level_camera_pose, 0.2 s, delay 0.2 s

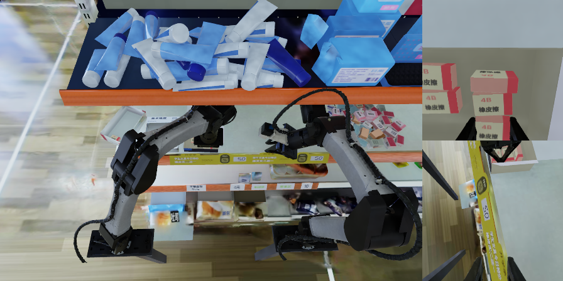R 205 715 384, -60 78 18, 17 -9 98, 27. L 0 801 442, -2 98 20, 100 2 -1, 34. Camera 824, 1 87 49, 100 -1 0
R551679346440578518517491598027 L500700360498598520600502499034

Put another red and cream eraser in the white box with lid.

L500698361497598521600503500012
